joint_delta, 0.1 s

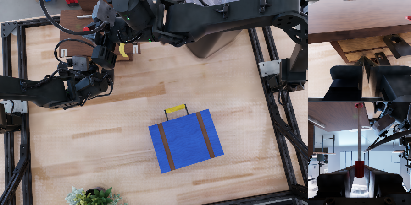R joints -15 116 90 4 3 2, 167 124 231, 30 88 -37, -95 32 0, 17. L joints 8 102 35 6 -48 -54, 170 168 35, 78 -21 -58, -26 -97 0, 0. Camera -121 -3 697, 17 -3 -98, -15 -99 0

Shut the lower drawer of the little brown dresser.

R500500500500500500491 L482491508464482466501
